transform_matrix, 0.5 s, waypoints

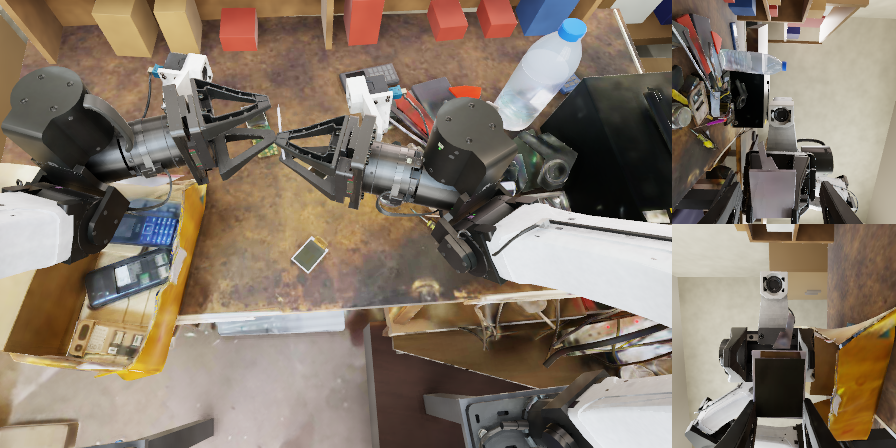R 328 -9 204, 35 94 -5, -2 -4 -100, 33. L 362 19 210, 18 -98 -1, 3 0 100, 57. Camera 86 -17 590, 36 -8 -93, -11 -99 4
right matrix: 0.937 -0.016 0.349 0.328 -0.350 -0.044 0.936 -0.009 0.000 -0.999 -0.047 0.204; gripper: 0.033
left matrix: 0.983 0.032 0.181 0.362 0.181 -0.005 -0.984 0.019 -0.031 0.999 -0.010 0.210; gripper: 0.057

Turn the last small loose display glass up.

right matrix: 0.911 0.073 0.406 0.323 -0.362 -0.327 0.873 -0.018 0.196 -0.942 -0.271 0.197; gripper: 0.031
left matrix: 0.985 0.033 0.172 0.344 0.173 -0.008 -0.985 0.097 -0.031 0.999 -0.014 0.226; gripper: 0.058
